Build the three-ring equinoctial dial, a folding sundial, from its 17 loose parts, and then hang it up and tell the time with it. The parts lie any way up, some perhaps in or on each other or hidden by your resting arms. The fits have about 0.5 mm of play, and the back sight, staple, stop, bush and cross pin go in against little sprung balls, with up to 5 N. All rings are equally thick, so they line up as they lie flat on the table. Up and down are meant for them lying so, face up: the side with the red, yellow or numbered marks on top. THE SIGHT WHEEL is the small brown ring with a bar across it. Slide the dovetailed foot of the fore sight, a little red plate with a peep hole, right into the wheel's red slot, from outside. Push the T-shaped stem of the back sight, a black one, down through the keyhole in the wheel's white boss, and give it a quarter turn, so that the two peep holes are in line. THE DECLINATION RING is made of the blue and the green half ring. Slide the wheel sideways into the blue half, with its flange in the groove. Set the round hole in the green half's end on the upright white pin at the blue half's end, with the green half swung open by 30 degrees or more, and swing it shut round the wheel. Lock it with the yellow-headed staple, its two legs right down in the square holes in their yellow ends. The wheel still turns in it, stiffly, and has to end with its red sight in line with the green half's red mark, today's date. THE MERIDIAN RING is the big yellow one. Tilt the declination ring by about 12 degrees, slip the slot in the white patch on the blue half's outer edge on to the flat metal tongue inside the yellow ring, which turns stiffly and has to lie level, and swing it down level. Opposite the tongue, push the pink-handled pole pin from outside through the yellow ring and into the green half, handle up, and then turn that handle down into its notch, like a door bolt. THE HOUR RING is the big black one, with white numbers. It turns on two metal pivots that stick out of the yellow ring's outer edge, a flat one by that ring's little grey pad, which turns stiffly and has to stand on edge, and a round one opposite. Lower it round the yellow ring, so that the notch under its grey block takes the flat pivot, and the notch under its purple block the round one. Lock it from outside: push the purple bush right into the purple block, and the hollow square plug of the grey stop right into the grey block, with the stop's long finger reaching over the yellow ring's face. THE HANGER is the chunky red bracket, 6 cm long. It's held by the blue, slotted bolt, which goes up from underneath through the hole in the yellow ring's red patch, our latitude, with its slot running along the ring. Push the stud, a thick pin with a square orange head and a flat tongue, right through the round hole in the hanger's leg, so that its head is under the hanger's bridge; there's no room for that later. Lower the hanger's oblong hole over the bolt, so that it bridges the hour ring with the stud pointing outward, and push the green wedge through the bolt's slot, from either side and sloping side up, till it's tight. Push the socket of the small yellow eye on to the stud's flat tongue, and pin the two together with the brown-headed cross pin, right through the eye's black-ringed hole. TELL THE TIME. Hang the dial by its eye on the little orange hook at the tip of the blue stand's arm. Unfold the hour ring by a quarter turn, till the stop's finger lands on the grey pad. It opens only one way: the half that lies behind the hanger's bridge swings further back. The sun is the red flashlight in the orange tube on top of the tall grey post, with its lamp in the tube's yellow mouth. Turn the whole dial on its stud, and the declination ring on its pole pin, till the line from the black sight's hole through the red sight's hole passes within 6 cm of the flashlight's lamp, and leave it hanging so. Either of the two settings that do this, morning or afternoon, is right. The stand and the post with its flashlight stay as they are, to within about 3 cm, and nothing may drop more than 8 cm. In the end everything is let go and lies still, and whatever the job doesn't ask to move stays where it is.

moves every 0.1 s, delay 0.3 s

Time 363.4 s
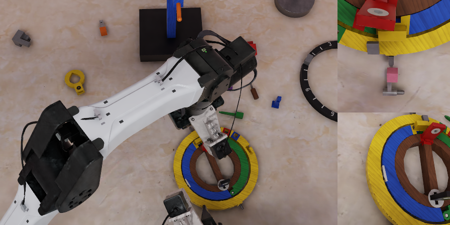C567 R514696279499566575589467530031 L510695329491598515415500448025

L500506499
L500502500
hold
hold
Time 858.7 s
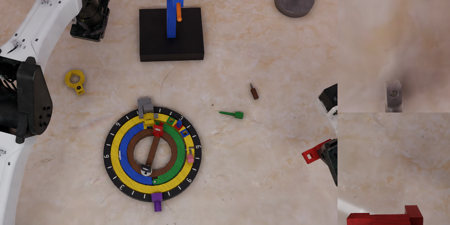C567 R570670302482591538590500544025 L458706386500597523519478596017

L501487502504500499490
L500487502503500499490
L500487501
L500488500
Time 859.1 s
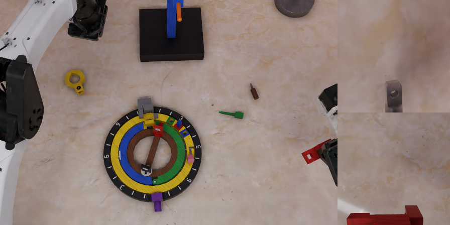C567 R570670302482591538590500544025 L458701386502596529519471594017

L500488500
L500489500
L500493499
hold
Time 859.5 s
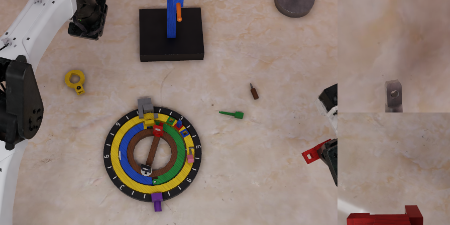C567 R570670302482591538590500544025 L458701387502595530519470594017

L500504498
L500505499
L500504500
L500504499
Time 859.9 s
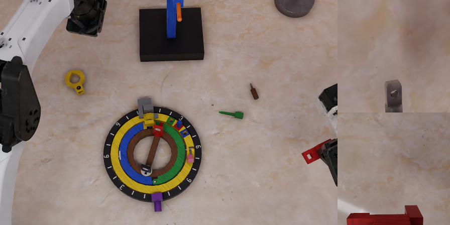C567 R570670302482591538590500544025 L458697387503595532519468593017

L500503499
L500503500
L500503500
L500503500
L500503500
L498497491500500500490
L496490483
L493483471501502500490
L492469469504504499490
L495467482506503499490
L494474488506509499490
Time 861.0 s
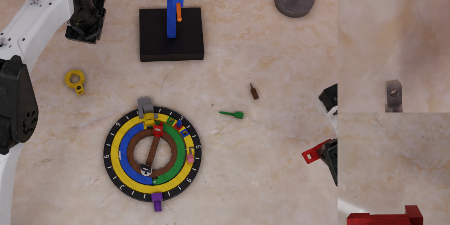C567 R570670302482591538590500544025 L457700383502596528519472594017

L491487488503514501490
L485500480498519502490
L481499481498522503490
L480497483499525502490
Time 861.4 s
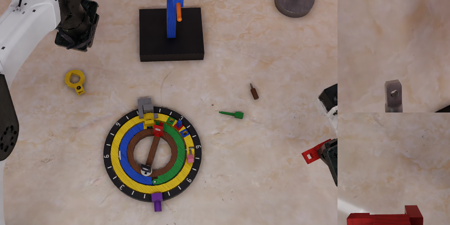C567 R570670302482591538590500544025 L455693374504596529525471592017

L481496483500527501490
L483495483501528501490
L484496482501528500490
L485497482502528500490
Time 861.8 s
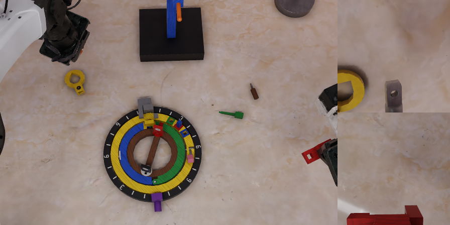C567 R570670302482591538590500544025 L450696366507597522544477587017

L484497482502529499490
L484498482503529498490
L484498482504529498490
L484498481505529497490
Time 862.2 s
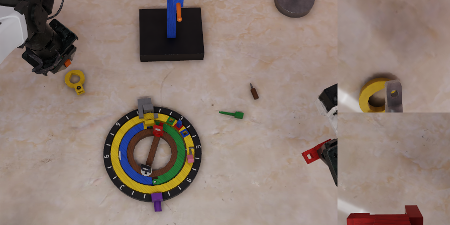C567 R570670302482591538590500544025 L444697360511598518562479575017

L485498482505529497490
L485497482506529496490
L485498482507529496490
L485499480508529495490
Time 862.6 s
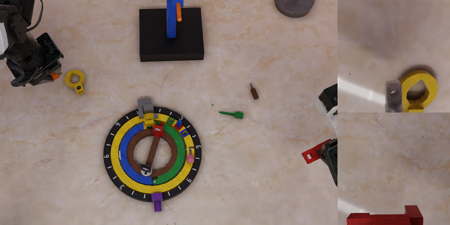C567 R570670302482591538590500544025 L438699353518598513581478554017

L485499481509528495490
L486498483510527495490
L486498485510526495490
L489502488509521496490
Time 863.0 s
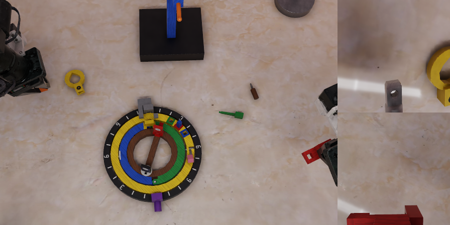C567 R570670302482591538590500544025 L431700346525596510591473530017

L492507491508517496490
L497505495506511497490
L501505499505507497490
L502506502504504498490
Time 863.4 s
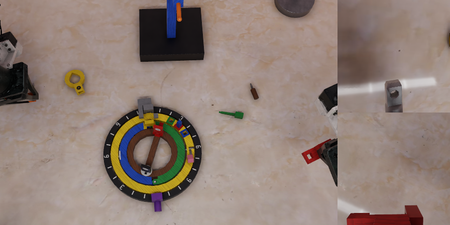C567 R570670302482591538590500544025 L426702341530595509594469511017

L502509501503502497490
L502509500502501497490
L502509500
L501511500
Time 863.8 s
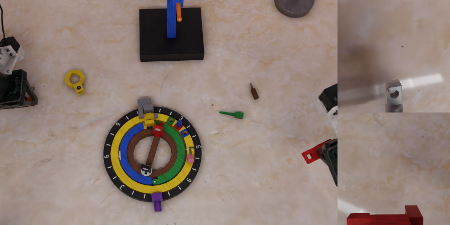C567 R570670302482591538590500544025 L425705339532594510595468500017

L501510499
L501512498
L502513497498499497490
L502512497498499497490
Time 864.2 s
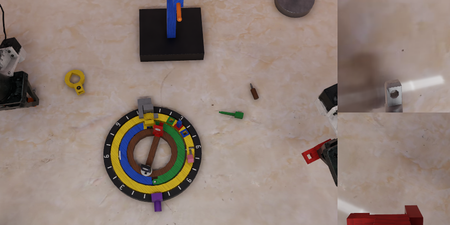C567 R570670302482591538590500544025 L425706340533594511595467498017

L501510497498499497490
L501507497498499497490
L501507497498499497490
L502507497498499497490
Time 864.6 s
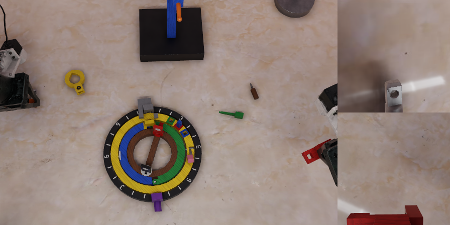C567 R570670302482591538590500544025 L426708340533594511595467498017

L502507497498499497490
L501506497
L501503498
hold
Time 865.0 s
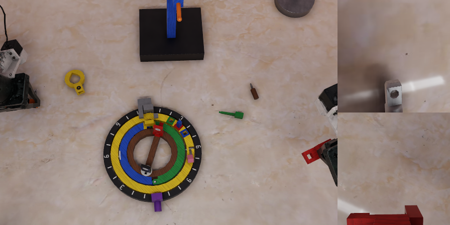C567 R570670302482591538590500544025 L426708340533594511594467499017

hold
hold
L500501499500500500514
L500501499500500501512
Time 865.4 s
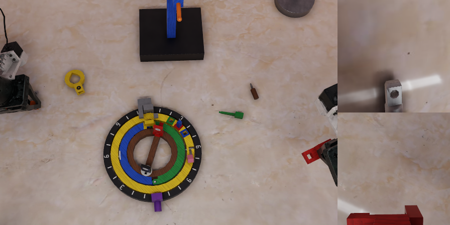C567 R570670302482591538590500544025 L426709339535593510594465499017

L500501499500500501510
hold
hold
hold
